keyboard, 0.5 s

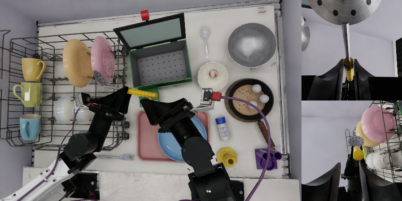R -103 518 36, -55 19 82, 21 97 -9, 33. L -186 557 74, 37 2 93, -24 -96 12, 16. Camera 876, -19 98 8, 98 19 0

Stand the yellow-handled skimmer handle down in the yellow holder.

R> d6 r4 s7 L> x16
